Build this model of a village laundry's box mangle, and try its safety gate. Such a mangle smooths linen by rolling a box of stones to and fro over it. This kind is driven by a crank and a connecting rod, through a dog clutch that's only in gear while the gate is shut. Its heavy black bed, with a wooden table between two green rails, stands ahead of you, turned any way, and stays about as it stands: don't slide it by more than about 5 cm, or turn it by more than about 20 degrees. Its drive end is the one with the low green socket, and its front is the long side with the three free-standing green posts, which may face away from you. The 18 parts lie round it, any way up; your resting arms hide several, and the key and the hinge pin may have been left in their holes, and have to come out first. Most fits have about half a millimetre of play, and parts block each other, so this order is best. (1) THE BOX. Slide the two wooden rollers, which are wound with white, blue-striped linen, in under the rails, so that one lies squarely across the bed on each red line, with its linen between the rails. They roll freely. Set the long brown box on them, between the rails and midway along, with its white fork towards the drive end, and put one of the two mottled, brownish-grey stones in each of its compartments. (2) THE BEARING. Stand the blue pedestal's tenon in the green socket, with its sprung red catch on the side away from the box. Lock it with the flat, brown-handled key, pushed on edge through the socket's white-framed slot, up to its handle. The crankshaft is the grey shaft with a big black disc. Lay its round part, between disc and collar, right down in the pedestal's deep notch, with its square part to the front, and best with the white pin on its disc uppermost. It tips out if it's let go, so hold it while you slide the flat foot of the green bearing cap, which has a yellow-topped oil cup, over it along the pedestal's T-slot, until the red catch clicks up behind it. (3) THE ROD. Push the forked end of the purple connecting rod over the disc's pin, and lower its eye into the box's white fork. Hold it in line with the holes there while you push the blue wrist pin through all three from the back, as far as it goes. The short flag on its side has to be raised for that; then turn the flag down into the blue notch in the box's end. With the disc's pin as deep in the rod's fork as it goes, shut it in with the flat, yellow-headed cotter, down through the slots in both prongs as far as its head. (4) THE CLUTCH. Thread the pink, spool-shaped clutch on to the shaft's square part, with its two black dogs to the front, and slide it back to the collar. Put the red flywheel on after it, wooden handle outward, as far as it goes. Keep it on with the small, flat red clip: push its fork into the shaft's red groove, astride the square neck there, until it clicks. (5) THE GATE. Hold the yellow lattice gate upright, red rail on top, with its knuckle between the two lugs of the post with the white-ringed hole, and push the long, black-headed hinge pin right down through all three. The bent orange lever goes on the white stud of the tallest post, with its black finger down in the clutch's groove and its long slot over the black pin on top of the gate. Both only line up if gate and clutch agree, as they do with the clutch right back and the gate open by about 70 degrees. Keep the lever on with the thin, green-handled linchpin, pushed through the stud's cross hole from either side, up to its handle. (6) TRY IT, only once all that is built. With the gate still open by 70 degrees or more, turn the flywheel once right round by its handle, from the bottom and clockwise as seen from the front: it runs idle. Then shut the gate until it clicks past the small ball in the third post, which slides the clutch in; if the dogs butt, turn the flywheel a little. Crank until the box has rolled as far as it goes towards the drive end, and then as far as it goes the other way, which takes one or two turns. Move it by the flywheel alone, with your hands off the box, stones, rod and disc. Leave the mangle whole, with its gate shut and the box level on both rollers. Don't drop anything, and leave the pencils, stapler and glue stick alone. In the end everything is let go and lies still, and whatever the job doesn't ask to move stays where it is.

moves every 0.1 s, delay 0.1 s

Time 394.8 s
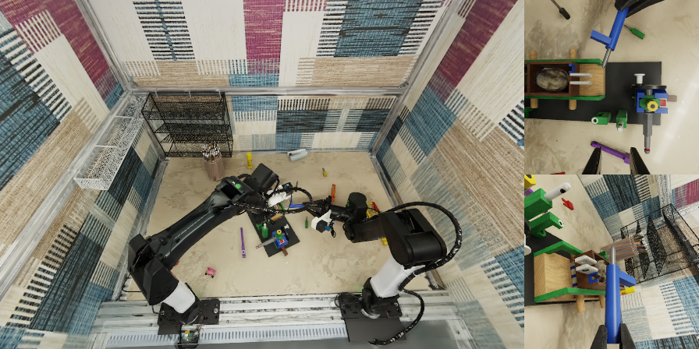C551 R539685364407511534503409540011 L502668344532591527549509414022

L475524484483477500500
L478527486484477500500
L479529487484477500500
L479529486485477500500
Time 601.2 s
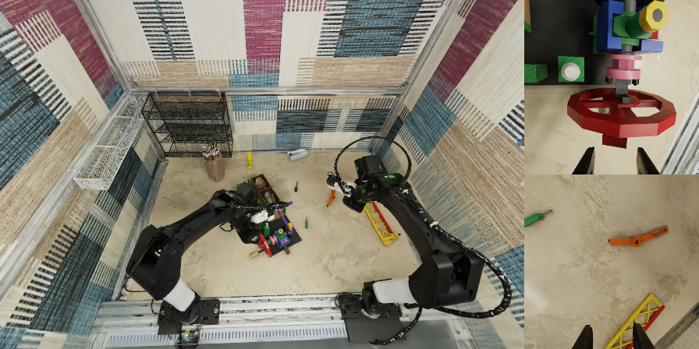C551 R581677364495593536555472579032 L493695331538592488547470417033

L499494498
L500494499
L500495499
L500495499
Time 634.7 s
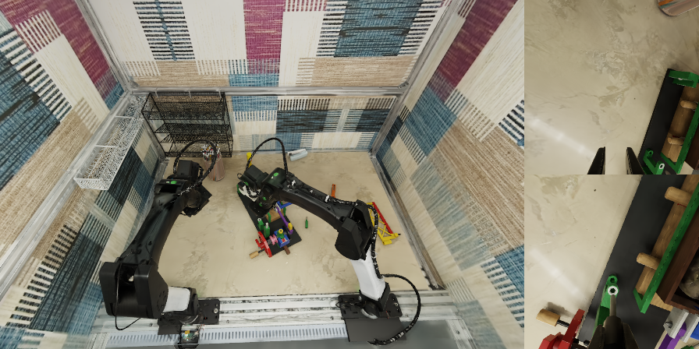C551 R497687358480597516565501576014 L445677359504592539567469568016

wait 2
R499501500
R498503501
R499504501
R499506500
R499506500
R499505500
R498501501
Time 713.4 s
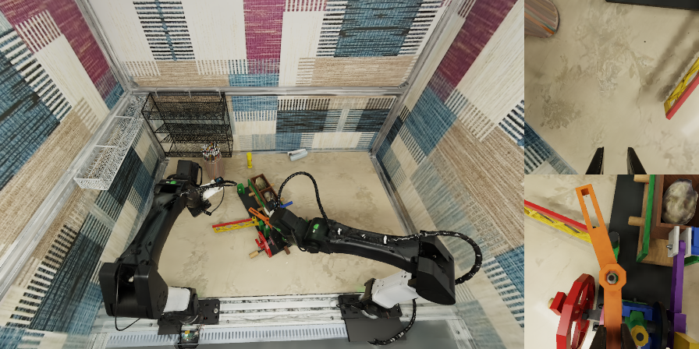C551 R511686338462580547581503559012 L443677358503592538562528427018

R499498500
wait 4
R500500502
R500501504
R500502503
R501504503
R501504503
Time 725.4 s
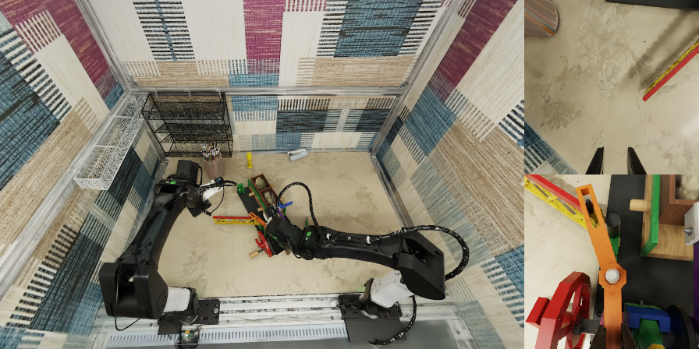C551 R510697338465580549583502556012 L443677358503592538562528427019

R500501500499500500514
R500501500499500500510
R500501500499500500508
hold
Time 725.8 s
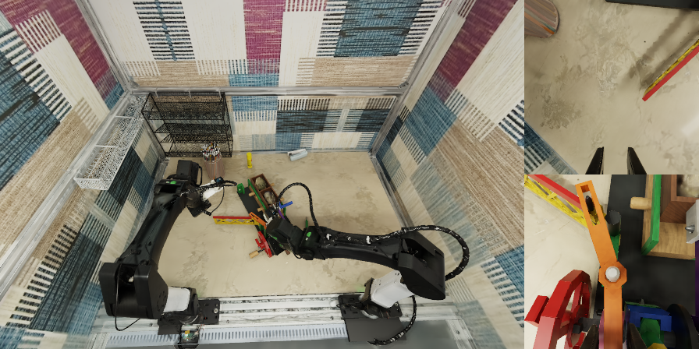C551 R511698338465580548583502556022 L443677358503592538562528427019

R499498501
R499498501
R504491497500501498500
R510485492500501497500
R508474492501501499500
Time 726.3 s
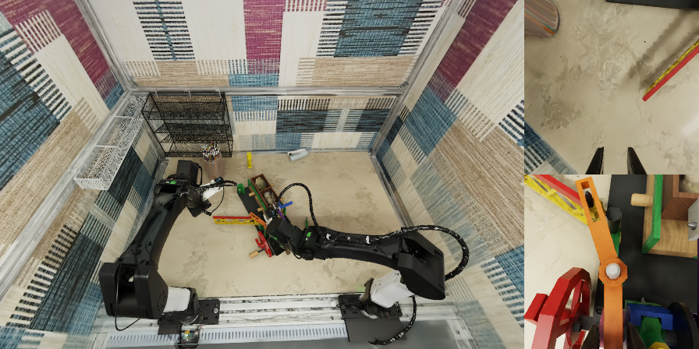C551 R512698337467582547583502556022 L443677358503592538562528427019

R504462493503500503500
R500464497504501504500
R499473500503501503500
R501485501
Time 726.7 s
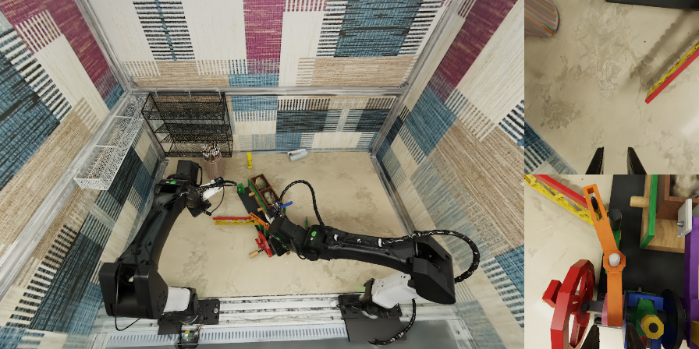C551 R512692335465581547582503557022 L443677358503592538562528427019

R502490501
R501490501
R500489502503501501500
R499489502503501502500
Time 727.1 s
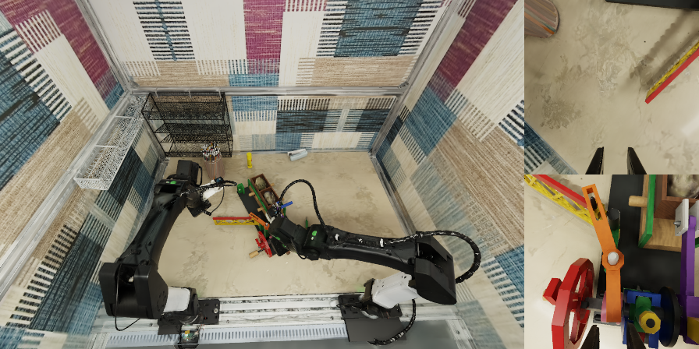C551 R513691335466581547583502556022 L443677358503592538562528427019

R498490501502501502500
R499493501
R499496501
hold
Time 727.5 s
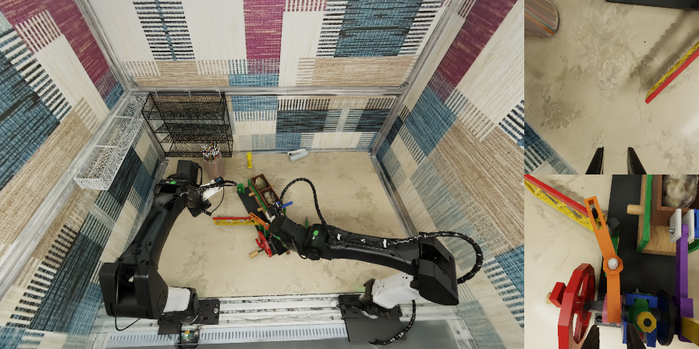C551 R512689335465580549583502556022 L443677358503592538562528427019

hold
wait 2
R513496502497503498500 L509500509501492500510
R525492503495506497500 L518498519502484499510
R534489512493509497500 L529498526503481498505
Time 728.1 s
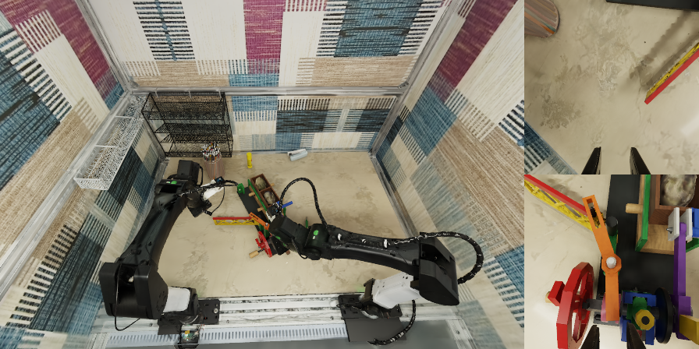C551 R515688335467581549584502554022 L446677359502592538564528428028

R538491520492512498500 L532498531504479497500
R533496520492511498500 L527498527505480497500
R532502518491510499500 L528498524505481497500
R532502518490510500500 L531498522506482497500
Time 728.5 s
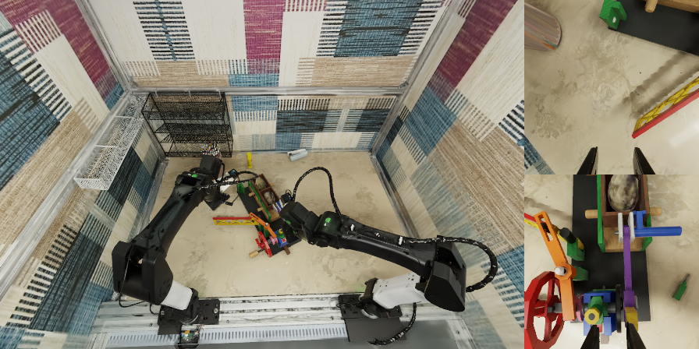C551 R526684343475583549591503541022 L458677366499592540573528438028

R532500518491510501500 L533498522506484497500
R533498519492511502500 L535499519507484497500
R533498517492511502500 L536500518507484496500
R533499515492510502500 L535500516507485496500
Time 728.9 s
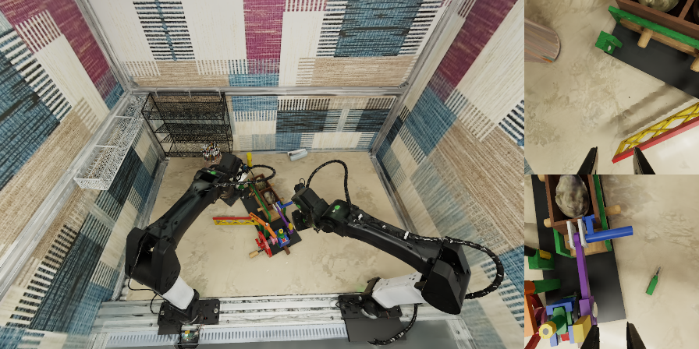C551 R537683350481586547596506527022 L471678370498590544580528447028

R535499514492511502500 L537500515507485496500
R536500513491511503500 L538500513508485496500
R534499511491510503500 L536500512508486496500
R535498509492511504500 L537501509508486495500
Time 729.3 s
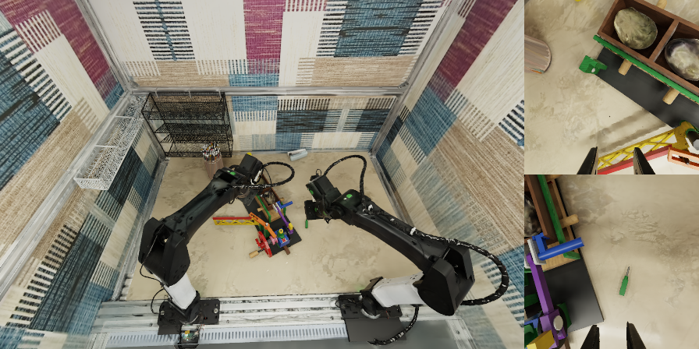C551 R550681357487589544599510510022 L485678371498588548585526455028

R536499507492511504500 L537501508508485494500
R535500505492510504500 L537501507508486494500
R536499504493510504500 L538502504508487494500
R535497503493510505500 L538502502509487494500
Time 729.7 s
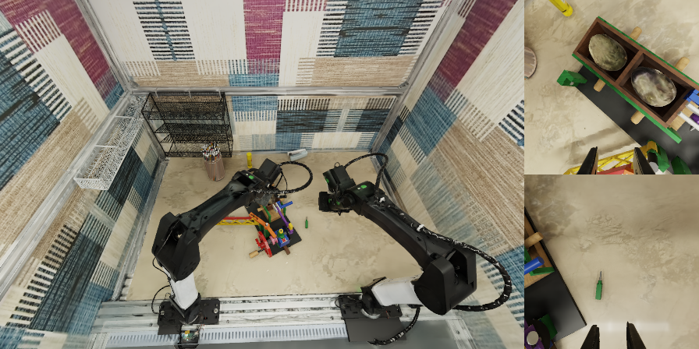C551 R563680361491591541599513494022 L498679371499585552590523463028

R533497502494510505500 L536502501508487494500
R530497501495509505500 L538503500509487493500
R527497500496508504500 L538503499509487492500
R524498500496507504500 L536503498509488493500
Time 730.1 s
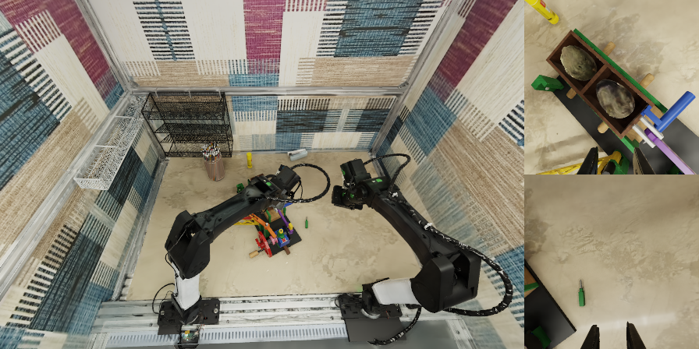C551 R573679362493592540597515481022 L510680368501583556593520470028

R519497500497505504500 L537504496509488492500
R513498500498503503500 L538504495509488491500
R509500499498501503500 L536504495509489491500
R504501499 L537507494508489491500
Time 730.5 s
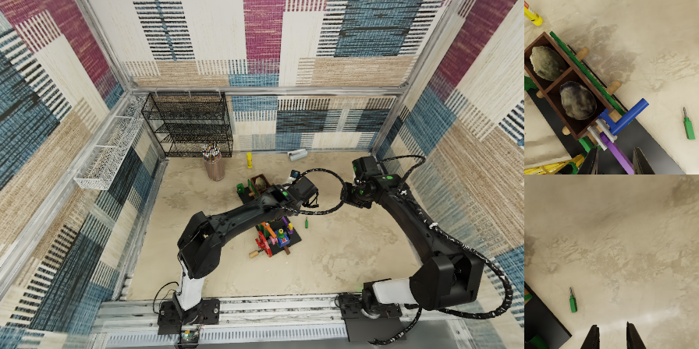C551 R580677363495592539594517471022 L524682363504579561597512477028

R502501499 L537510493508490491500
L536511493508490491500
R498502499 L534518492508491491500
R498502499 L532522493508492491500
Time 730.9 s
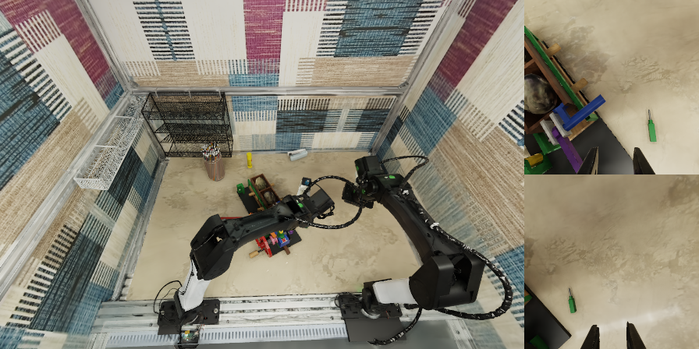C551 R581677363495592539594517471022 L537686358508576564598505482028

R499502499 L529523495508492491500
R499502499 L523532495506493493500
L517540494505494496500
L512542495504495498500
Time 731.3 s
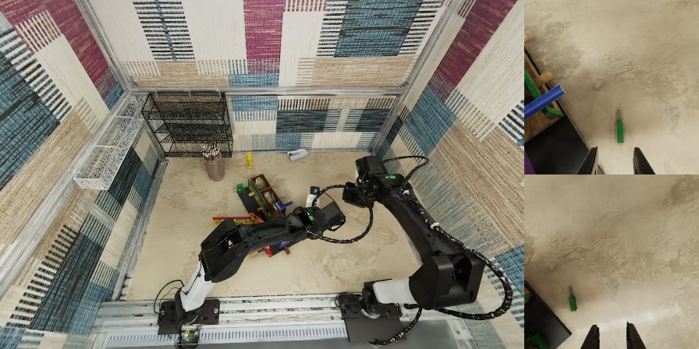C551 R581677363493592538594518472022 L546692354514572568599496484028

L507540496504496499500
L504534498504496500500
L501529499504496501500
L500525500504496501500
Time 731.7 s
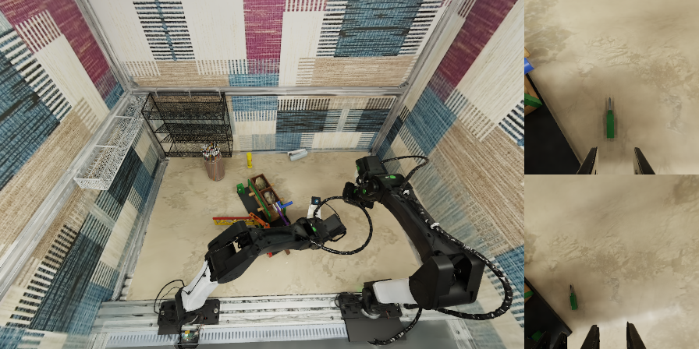C551 R581677363493592538594519473022 L548702352514572568599495485028

L498521500503496502500
L495520500503497503500
L494519500502497504500
L493520500502497505500
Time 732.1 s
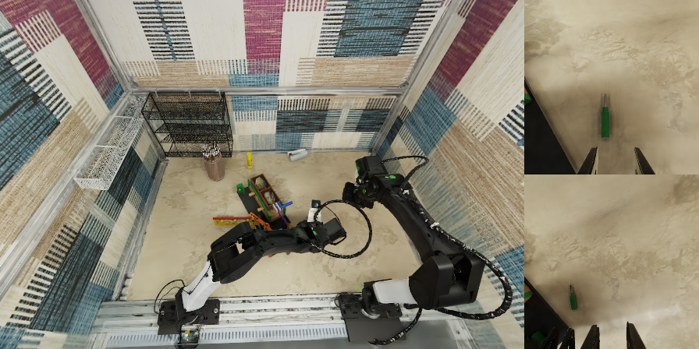C551 R581677363493592538594519473022 L549705351515572568599494485028

L493521499502497505500
L492522498502498505500
L492522498502498506500
L493518500502498505500
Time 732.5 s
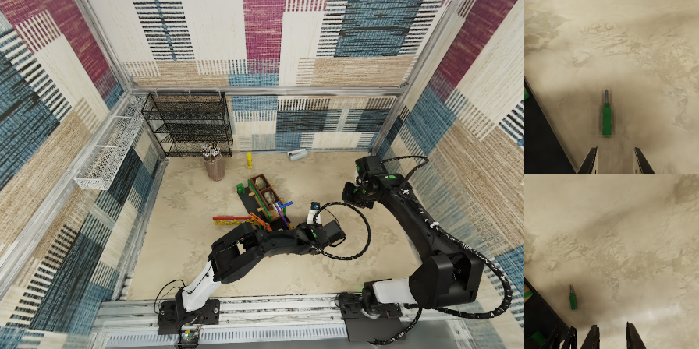C551 R581677363493592538594519473022 L548708350514572568599495485028

L494514501502497504500
L494512502502497504500
L494512501502497504500
L494512501502498504500
L494512501502498504500
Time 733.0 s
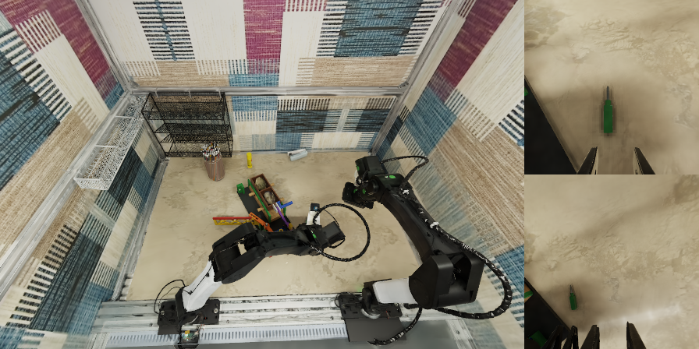C551 R581677363493592538594519473022 L548709350513572568599496486028

L494510501502498504500
L496507501502498503500
L497503501
hold
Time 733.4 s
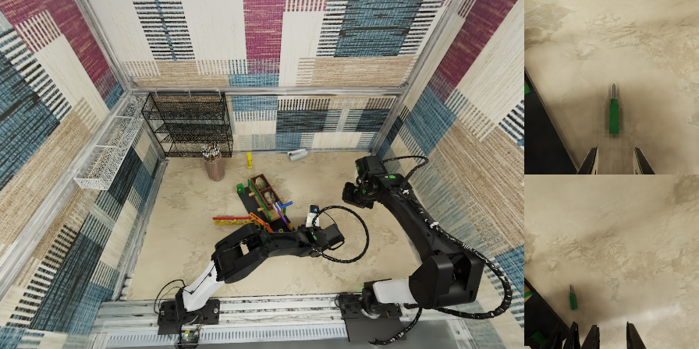C551 R581677363493592538594519473022 L547711350510571569599499487028

hold
hold
hold
hold
